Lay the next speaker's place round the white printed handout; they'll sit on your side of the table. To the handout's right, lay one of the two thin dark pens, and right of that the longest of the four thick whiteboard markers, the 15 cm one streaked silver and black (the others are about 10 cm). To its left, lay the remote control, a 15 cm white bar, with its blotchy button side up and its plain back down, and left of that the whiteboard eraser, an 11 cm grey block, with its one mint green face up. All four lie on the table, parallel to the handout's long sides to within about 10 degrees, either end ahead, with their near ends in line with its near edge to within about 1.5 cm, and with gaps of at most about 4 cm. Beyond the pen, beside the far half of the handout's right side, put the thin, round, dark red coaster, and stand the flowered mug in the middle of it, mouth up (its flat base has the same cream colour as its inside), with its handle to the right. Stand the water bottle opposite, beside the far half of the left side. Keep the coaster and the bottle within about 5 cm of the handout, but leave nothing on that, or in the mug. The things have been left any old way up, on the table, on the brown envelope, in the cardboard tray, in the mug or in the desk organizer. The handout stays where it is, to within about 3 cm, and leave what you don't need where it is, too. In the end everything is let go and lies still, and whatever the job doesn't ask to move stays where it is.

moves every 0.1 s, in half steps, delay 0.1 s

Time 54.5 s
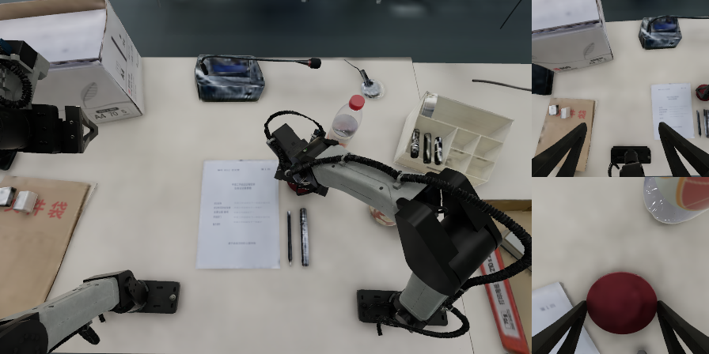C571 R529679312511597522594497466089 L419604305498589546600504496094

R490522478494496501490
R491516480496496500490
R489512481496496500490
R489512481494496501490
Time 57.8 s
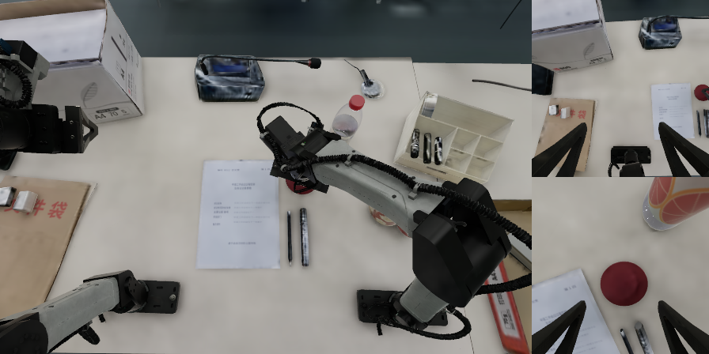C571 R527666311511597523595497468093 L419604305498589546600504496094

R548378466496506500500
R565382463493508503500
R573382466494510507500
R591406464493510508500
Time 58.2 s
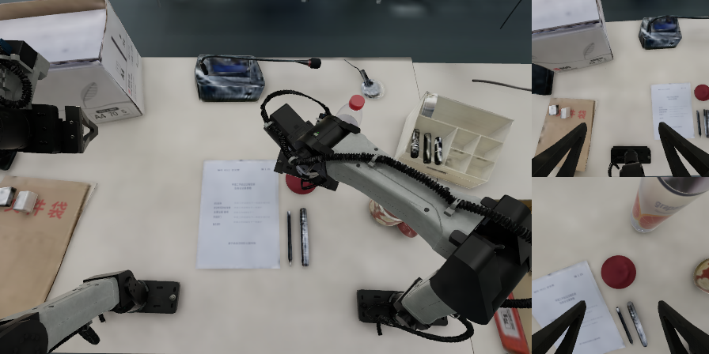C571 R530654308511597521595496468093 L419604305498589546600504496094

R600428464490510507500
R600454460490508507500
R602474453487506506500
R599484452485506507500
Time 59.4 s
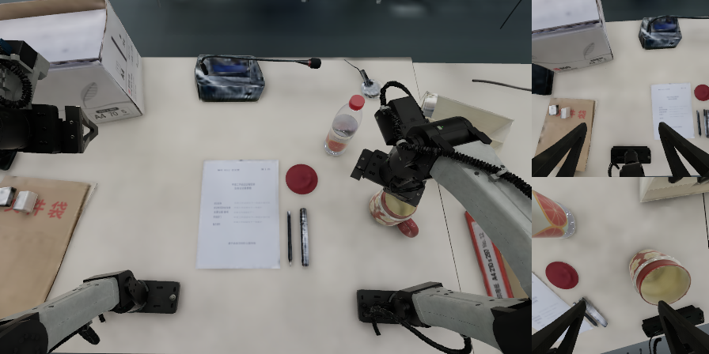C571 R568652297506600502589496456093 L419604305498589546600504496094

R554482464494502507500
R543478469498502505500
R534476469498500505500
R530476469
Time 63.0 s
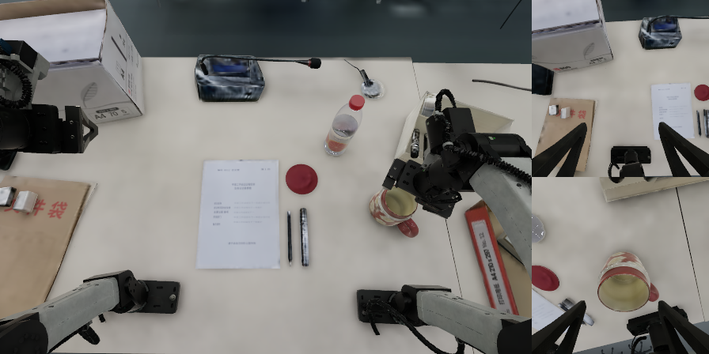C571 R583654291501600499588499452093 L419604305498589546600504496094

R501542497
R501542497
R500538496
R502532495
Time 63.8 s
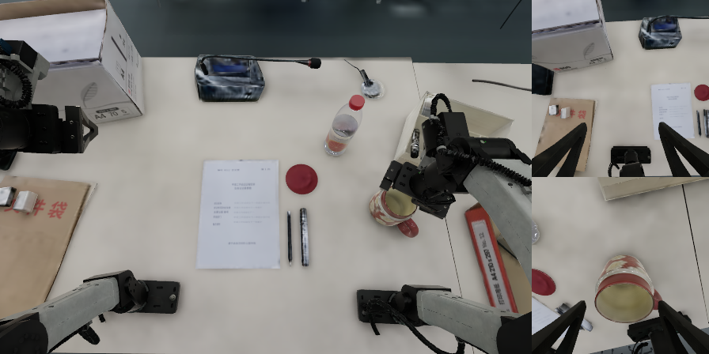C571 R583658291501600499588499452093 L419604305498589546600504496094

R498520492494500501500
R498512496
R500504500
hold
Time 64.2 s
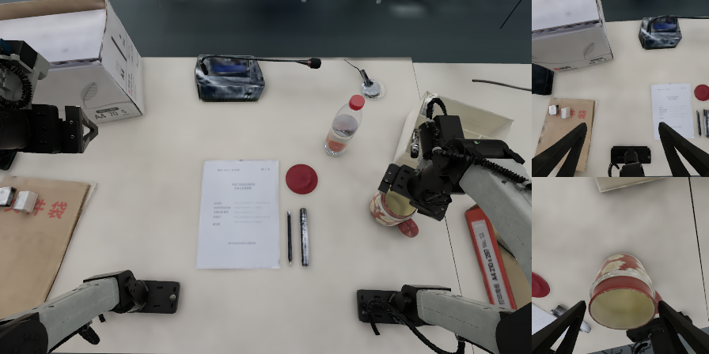C571 R583660290501600497588498452093 L419604305498589546600504496094

hold
hold
R499500498500500500460
R499500498500500500460
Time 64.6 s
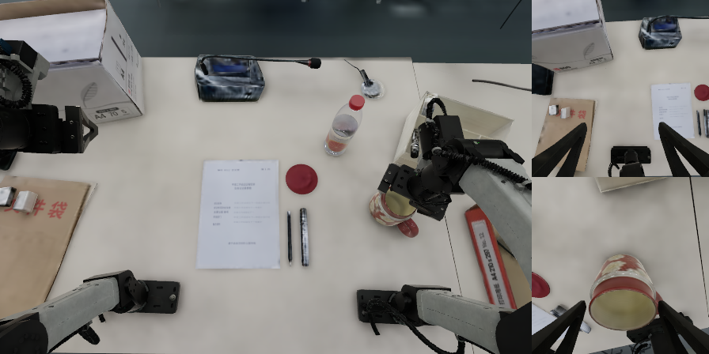C571 R583661291501600497588498452087 L419604305498589546600504496094

R499500498500500500460
R500500500500500500460
R500500500500500500460
R499474498
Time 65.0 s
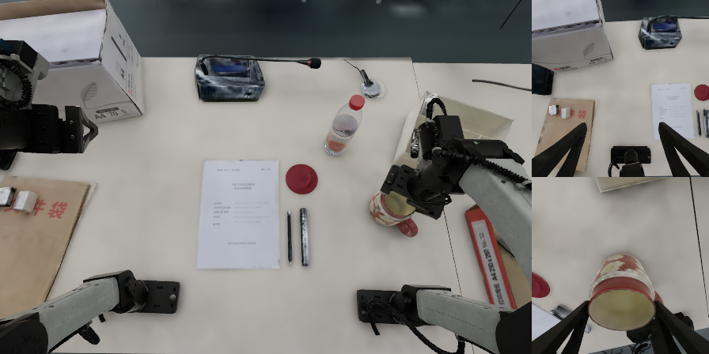C571 R583661290500600497588498452081 L419604305498589546600504496094

R499448498
R487418501500494500490
R477392508502488499490
R455400517506476499490
R436424514504466498490
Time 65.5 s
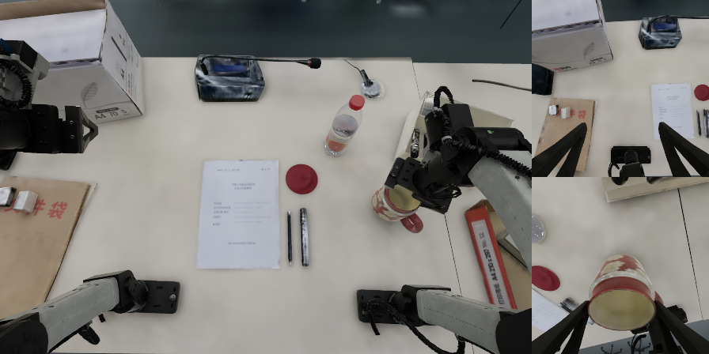C571 R582652293500600498589499454081 L419604305498589546600504496094

R425446510502460499490
R426456512499458498490
R428456520504458498490
R426454526506456499490
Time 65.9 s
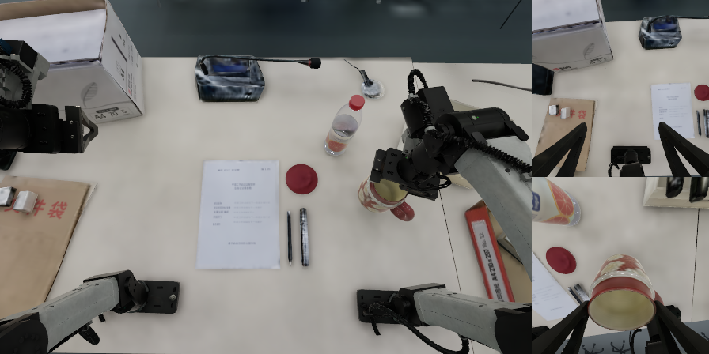C571 R571645296501600500596499473081 L419604305498589546600504496094

R425452528508456498490
R425452528508456498490
R425452528508456498490
R427452527508456498490
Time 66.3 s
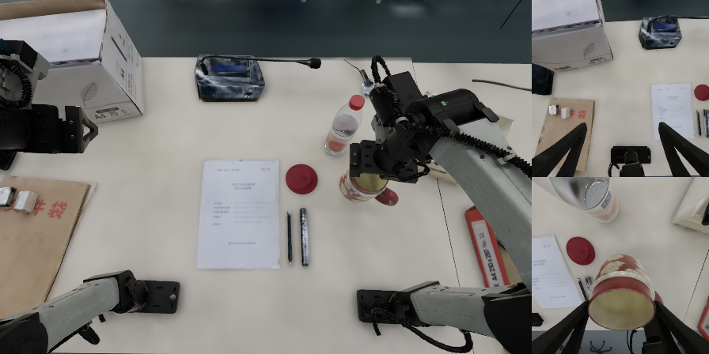C571 R559641302500600502600500495081 L419604305498589546600504496094

R427452527509456500490
R426452526509456500490
R426454526508454498490
R423458525508454498490
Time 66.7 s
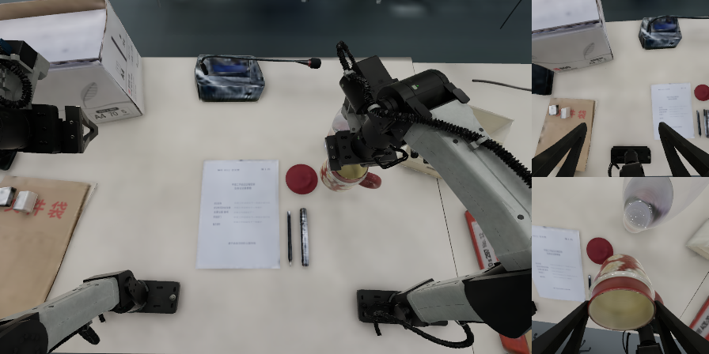C571 R547637307499600505599500517081 L419604305498589546600504496094

R423470525508452498490
R423482525505452497490
R434506520503458497490
R442526518500464496490
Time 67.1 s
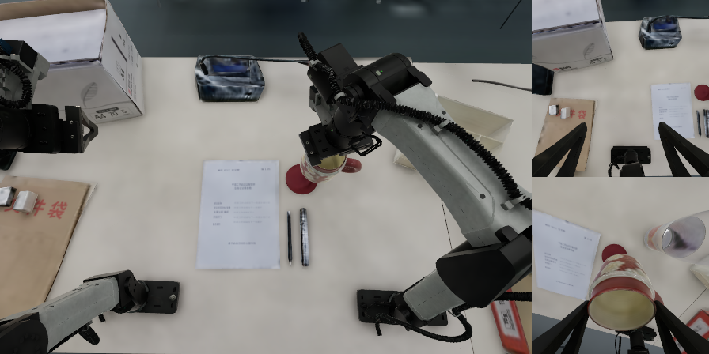C571 R535636313498600506592499539081 L419604305498589546600504496094

R459544510498474496490
R467550515501482497490
R475532514504488500490
R479534512504492500490
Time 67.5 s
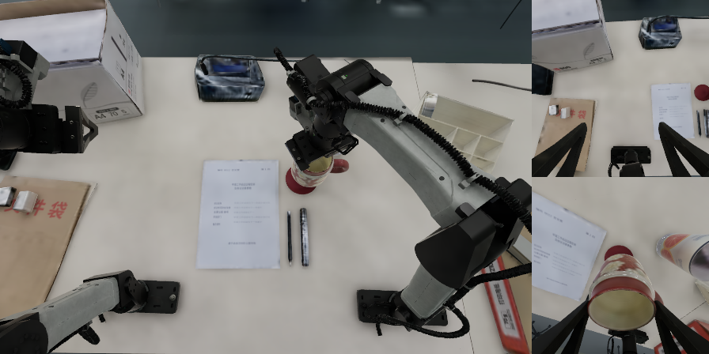C571 R531645314502600501587498549081 L419604305498589546600504496094

R482532508502492499490
R481534507502494499490
R483530506
R483524506502496499490
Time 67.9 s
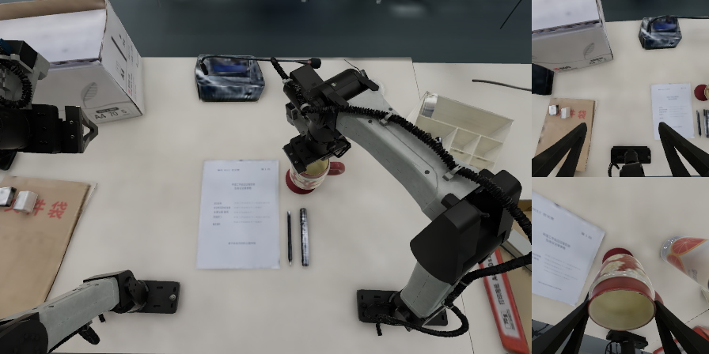C571 R530651314503600499586498551081 L419604305498589546600504496094

R483516506
R483514506
R486514502502496499490
R486514502
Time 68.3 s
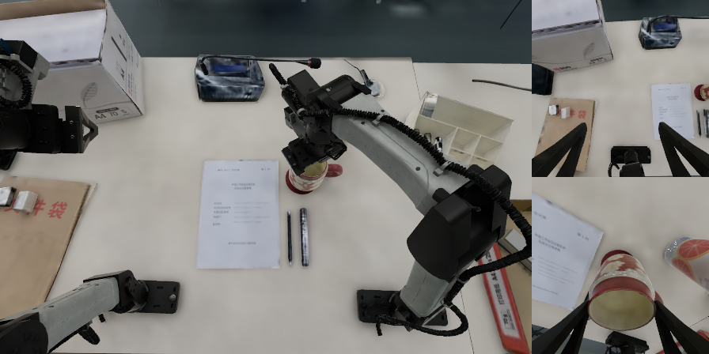C571 R530655315503600499586498551081 L419604305498589546600504496094

R486514502
R487512501
R487506501
R486498502
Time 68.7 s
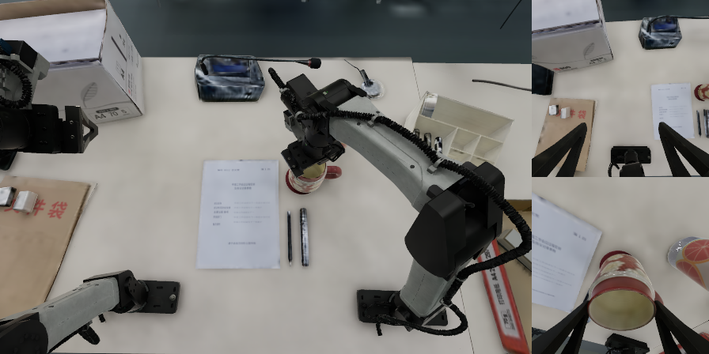C571 R530658315504600498586498551081 L419604305498589546600504496094

R486496502
R487496501
R487496501
R489496501
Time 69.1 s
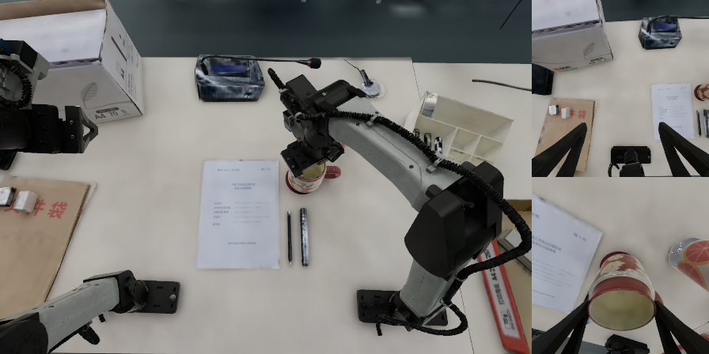C571 R529658315504600498586498551081 L419604305498589546600504496094

R493496503
R496494506
R498494505
R498492505
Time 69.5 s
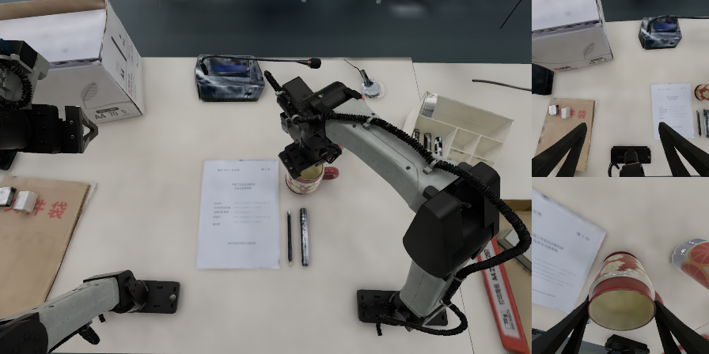C571 R528659314504600498585498552081 L419604305498589546600504496094

R498492505
R498492505
R499494503
hold
hold
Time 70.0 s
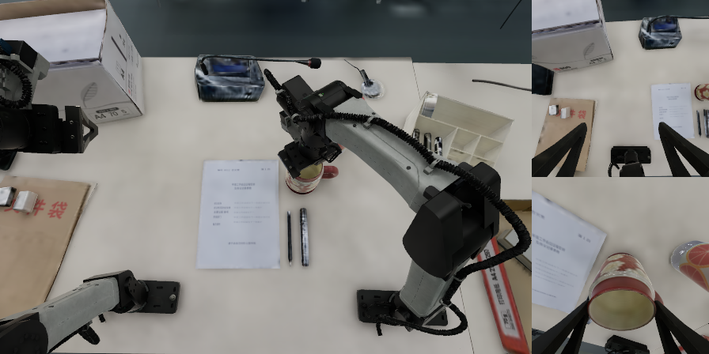C571 R528658315503600499585498552081 L419604305498589546600504496094

hold
R500504500
R499510498500498500490
R499516498
R500518496
R501518493
R504518489
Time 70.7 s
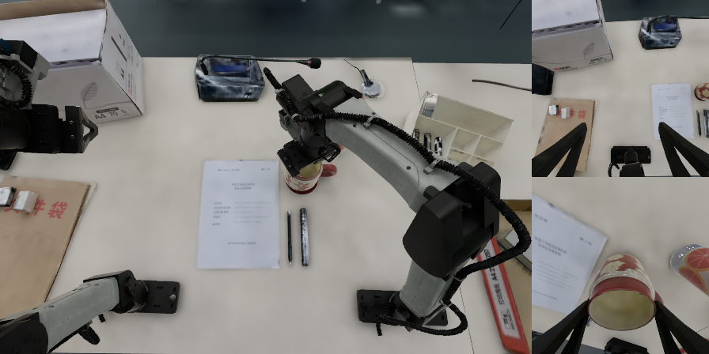C571 R527658316502600500585498553081 L419604305498589546600504496094

R506516489495500498490
R506516489494500496490
R506512489
R503510492
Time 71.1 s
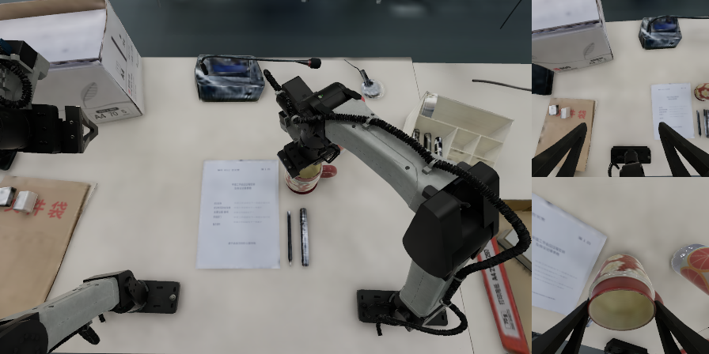C571 R527659315502600500585498553081 L419604305498589546600504496094

R503508492
R502506495
R501504497
R501504497
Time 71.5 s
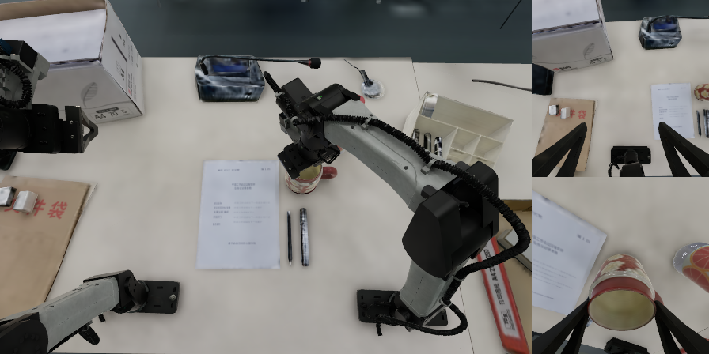C571 R528660315503600499585498553081 L419604305498589546600504496094

R501504497
R501504497
R501502497
R503502497
R501502497
R501502497
R501502497
hold
R501502497500500500514
R501502497500500500513
R501502497500500500512
hold
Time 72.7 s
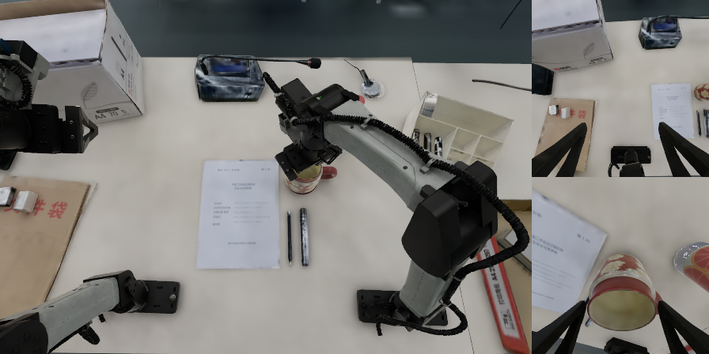C571 R527660314503600499585498553093 L419604305498589546600504496094

hold
hold
R503476501
R503452501
R508412498
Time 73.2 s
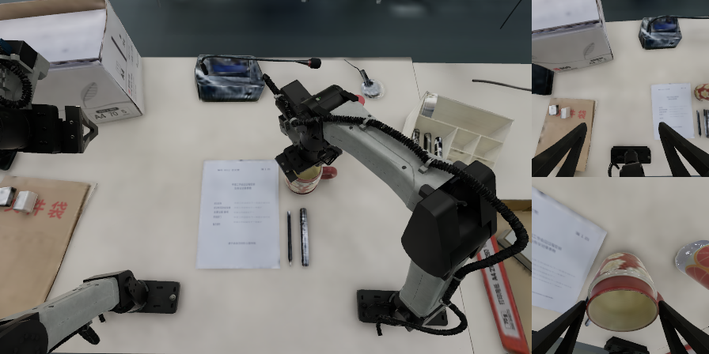C571 R528660313504600497585498553093 L419604305498589546600504496094

R513378499508502503500
R533378496512506501500
R558390491515510500500
R577404491521514497500
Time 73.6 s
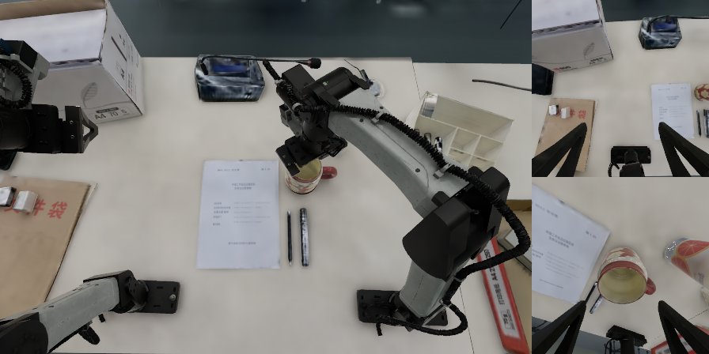C571 R528649313504600498585498553093 L419604305498589546600504496094

R589412503530520497500
R598426507531522495500
R599434509531524495500
R593438516532524494500
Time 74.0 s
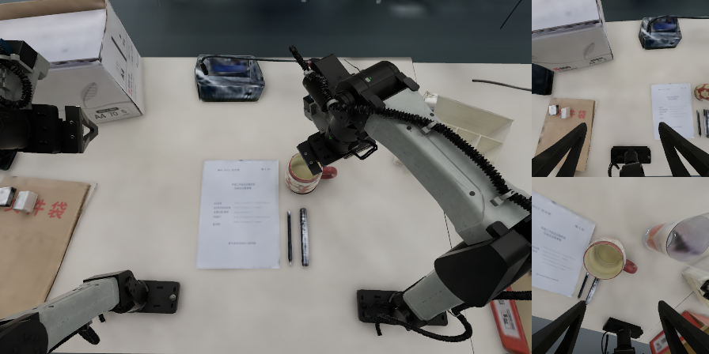C571 R540639311506600506588492547093 L419604305498589546600504496094

R593440521534526493500
R591442530539526493500
R591446539540528492500
R591452548540528492500
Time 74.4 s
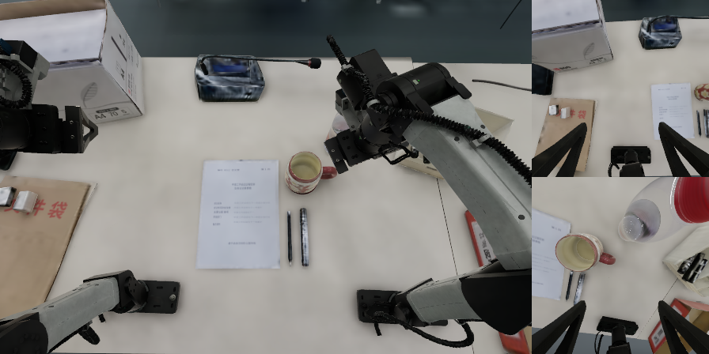C571 R554634311512598513592484536093 L419604305498589546600504496094

R589454558542528491500
R588460565542528491500
R586462570544526491500
R584464576543526489500
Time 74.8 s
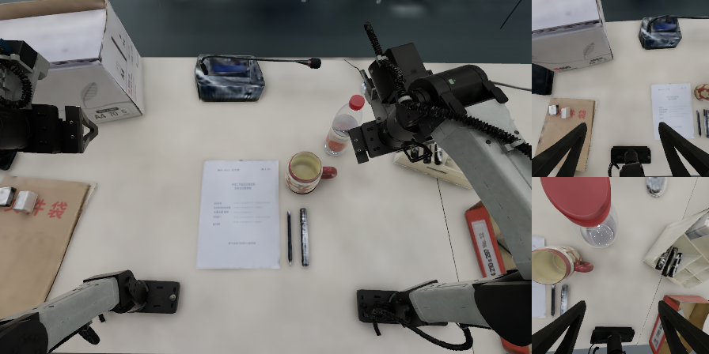C571 R566632316519596521595476522093 L419604305498589546600504496094

R582464581543524489500
R579466585543524489500
R578472587541524488500
R577480590538524487500
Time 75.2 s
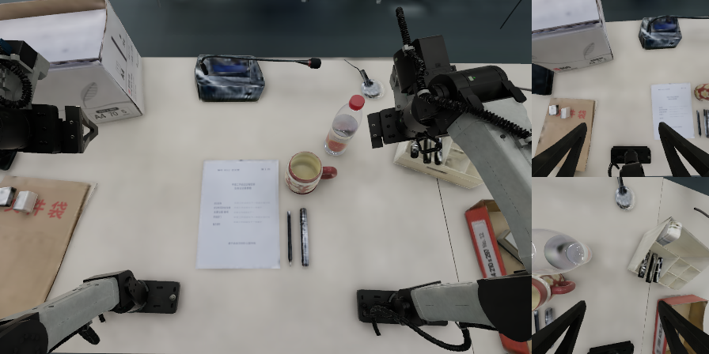C571 R577631324526592530595471507093 L419604305498589546600504496094

R575488595535524486500
R573496596534524484500
R574494598534524484500
R572488599534524484500
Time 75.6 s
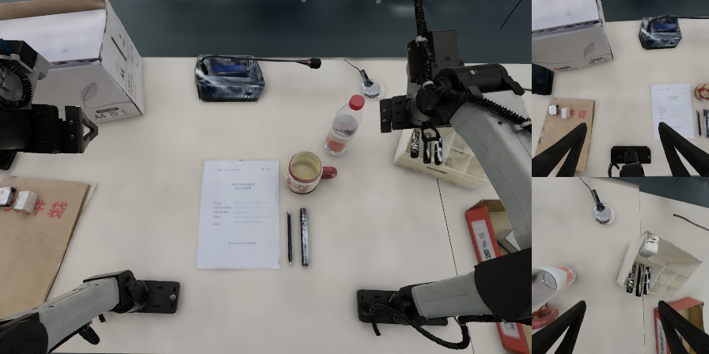C571 R586634333534587535594466495093 L419604305498589546600504496094

R574486598535524486500
R558474581534518488500
R555462580536518488500
R551454578536518488500
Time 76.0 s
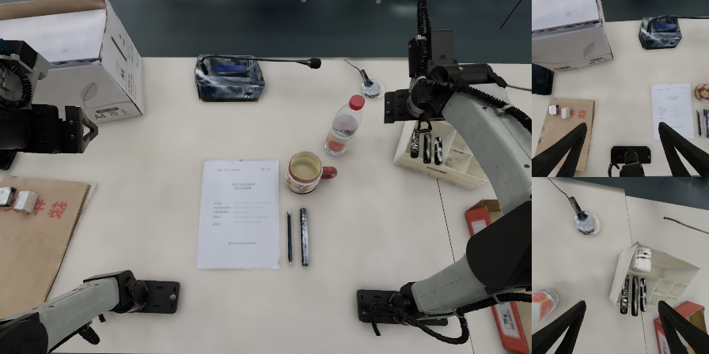C571 R593640341541584536591461486093 L419604305498589546600504496094

R552460579534520488500
R547462564531518490500
R544462557529516491500
R542456553530516493500
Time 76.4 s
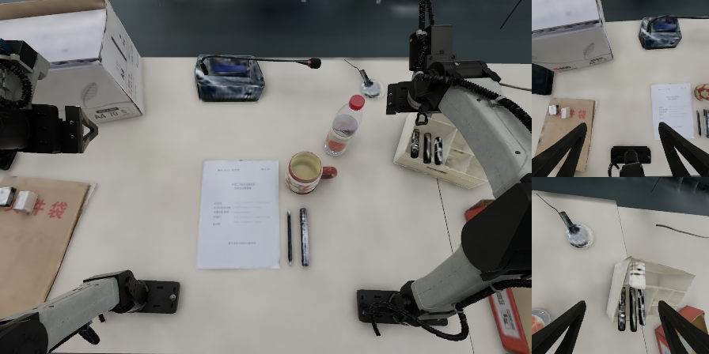C571 R597641347545581538589459481093 L419604305498589546600504496094

R541456554530516493500
R540458552528516494500
R538460549528516494500
R538460549527514492500
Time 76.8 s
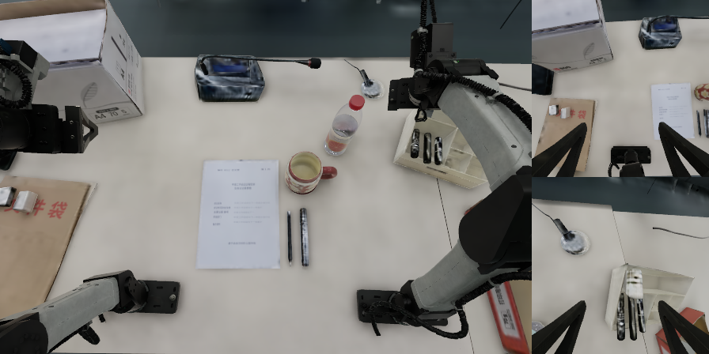C571 R599641350548579539588458477093 L419604305498589546600504496094

R539460546527514492500
R538458544525514493500
R535456541526512494500
R530454537524512495500
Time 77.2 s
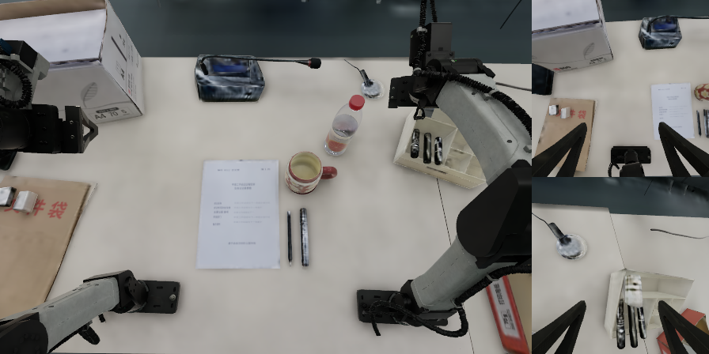C571 R600642353549578539587457475093 L419604305498589546600504496094

R529454533524512495500
R528456531522510496500
R527458529522510496500
R527458529522510496500
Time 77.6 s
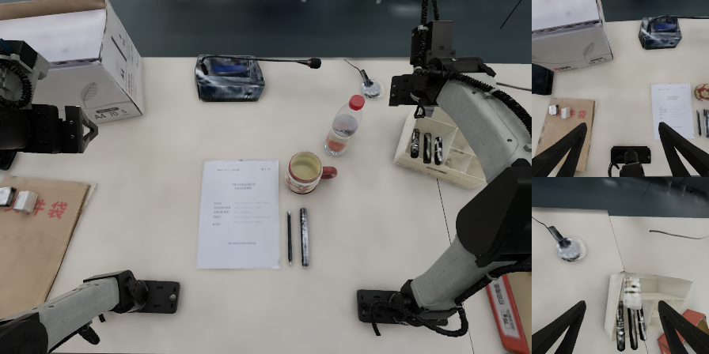C571 R601641353550577540587458473093 L419604305498589546600504496094

R523462527520510495500
R514472520514506498500
R505486511508502498500
R502500504
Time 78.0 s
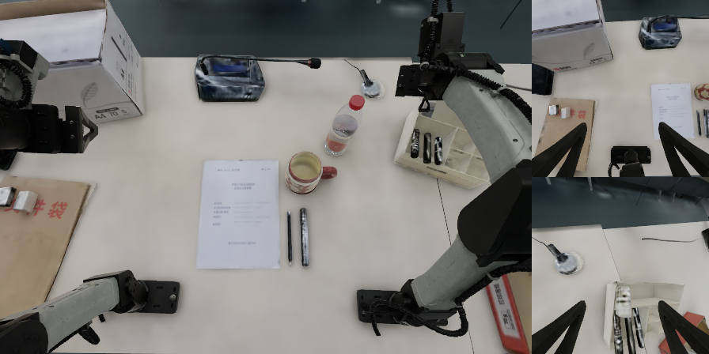C571 R604636357553572544585459466093 L419604305498589546600504496094

R500504500
R501506497
R500508496
R500506496
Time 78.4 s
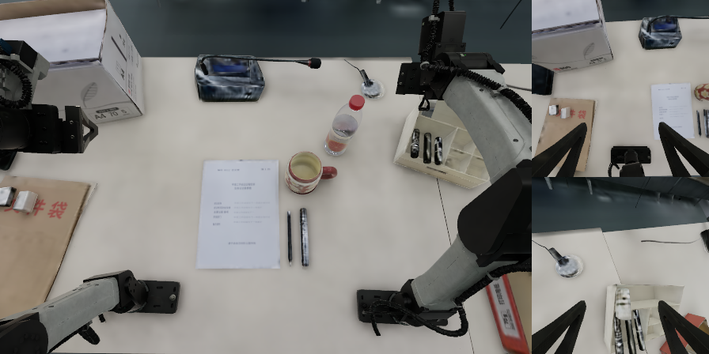C571 R604636357553572545585459465093 L419604305498589546600504496094

R498506496
R498506496
R498506496
R498506496
R498506496
R503522488497496503466
R508538479498494505466
R510544480500492504483
R508520490507492506500
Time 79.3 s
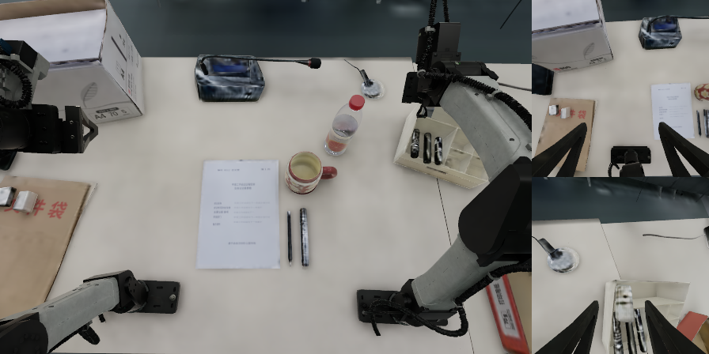C571 R606644354553574541585458467059 L419604305498589546600504496094

R503488505516492506500
R499472512520492506500
R498468510520492504500
R497466508517492503500
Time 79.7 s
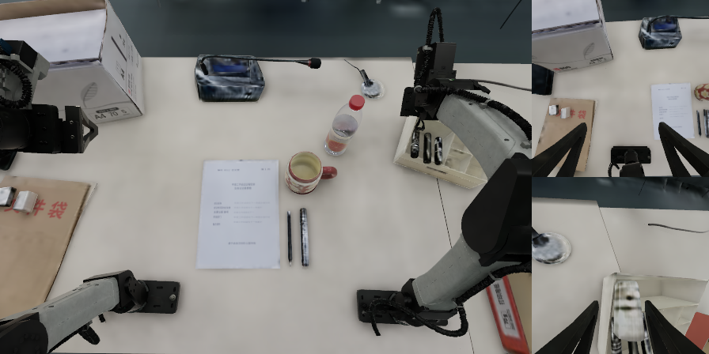C571 R608652352552576540585458469059 L419604305498589546600504496094

R497466508515494504500
R497468508515494504500
R496472506514494502500
R496472506512494503500
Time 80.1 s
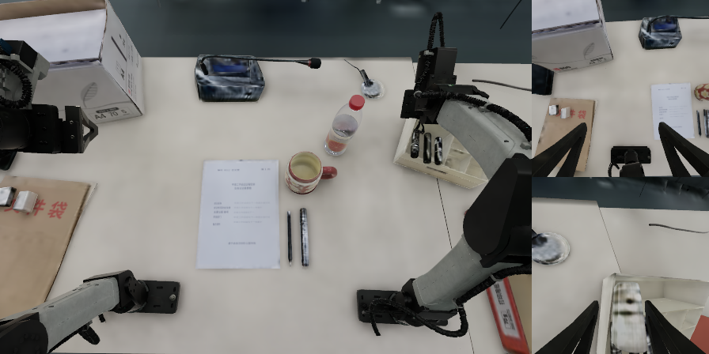C571 R609654352551575541586459469059 L419604305498589546600504496094

R494464507512494503500
R493458510512494503500
R493458508512494503500
R493460508512494503500
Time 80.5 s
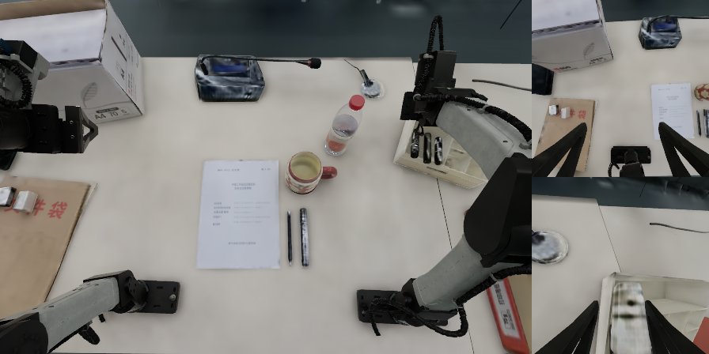C571 R609655352551575542586459469059 L419604305498589546600504496094

R494460505512496503500
R494462505510496502500
R495474504507498501500
R497490503
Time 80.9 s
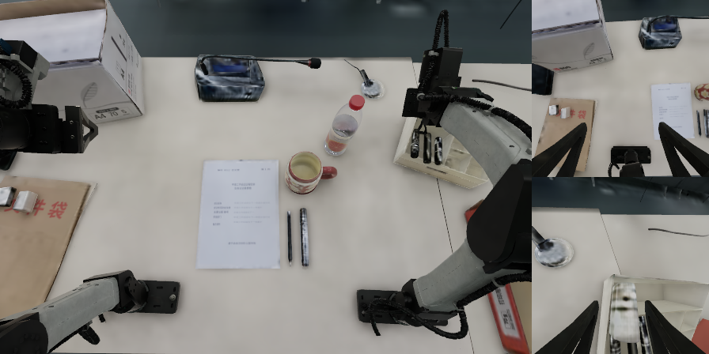C571 R609650353550574546587461468059 L419604305498589546600504496094

hold
hold
hold
R500502500500500500460
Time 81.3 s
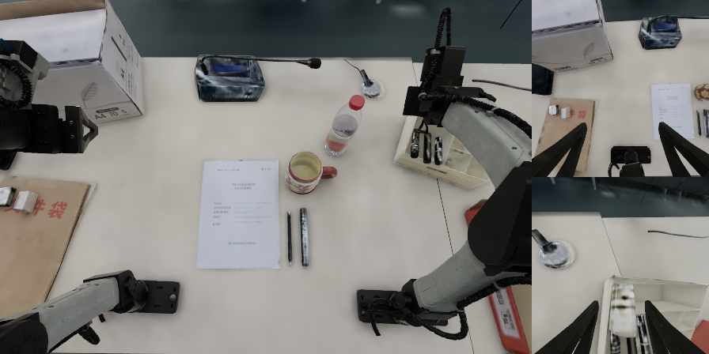C571 R608649353549573547587462468059 L419604305498589546600504496094

R500502500500500500460
R500502500500500500460
R500502500500500500474
R500502500500500500475
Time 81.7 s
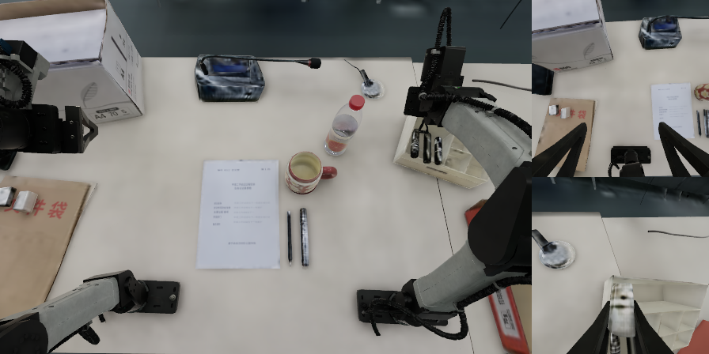C571 R609649353549573547587462468026 L419604305498589546600504496094

R500502500500500500475
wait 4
R493476503 L520506495501498493484
R485448507 L540514490503496483484
R480420509 L556520487505492478491
